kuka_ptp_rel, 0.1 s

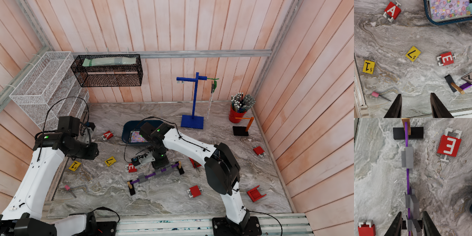R joints 50 116 101 -68 -13 -60, 241 38 122, -10 23 -97, 94 35 -1, 27. L joints 3 71 70 -67 4 10, 269 304 208, 36 -6 -93, -14 -99 0, 38. Camera -114 -51 893, 64 -2 -77, -3 -100 0

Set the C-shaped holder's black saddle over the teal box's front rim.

R: PTP_REL {A1 -0.06, A2 -0.07, A3 -0.16, A4 0.18, A5 -0.10, A6 -0.13}
R: GRIP(27.7)
L: GRIP(37.9)
